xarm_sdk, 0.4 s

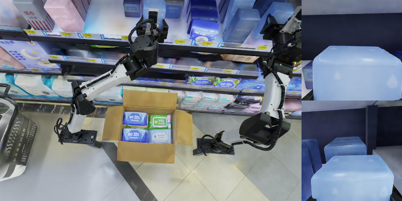R 464 -516 497, 99 -3 15, -2 -100 -5, 70. L 416 1 494, 98 0 19, 1 -100 -2, 77. Camera -149 -21 966, 39 1 -92, 7 -100 2
right.set_servo_cartesian([464.4, -515.6, 496.6, -19.6, -80.6, -161.7])
right.set_gripper_position(632)
left.set_servo_cartesian([415.6, 0.7, 494.2, -4.8, -79.2, -174.9])
left.set_gripper_position(700)

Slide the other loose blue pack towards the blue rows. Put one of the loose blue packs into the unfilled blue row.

right.set_servo_cartesian([473.7, -506.2, 505.9, -4.1, -78.9, -176.9])
right.set_gripper_position(539)
left.set_servo_cartesian([415.6, 0.7, 494.2, -5.4, -79.2, -174.3])
left.set_gripper_position(602)
